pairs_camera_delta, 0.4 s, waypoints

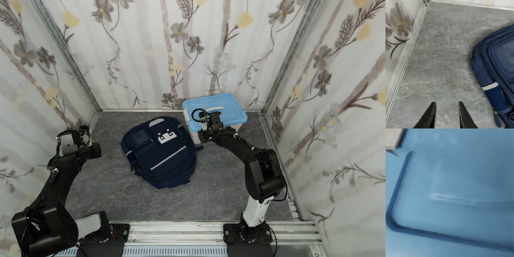R 58 31 940, -28 3 96, 91 -31 28, 0. L -470 97 844, -13 -7 99, 98 -15 12, 30. Camera 880, 1 -63 -77

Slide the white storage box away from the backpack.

R: position x=-12 y=-32 z=+6 rotation rx=+3.2 ry=+1.0 rz=+2.9 | L: grip=-1
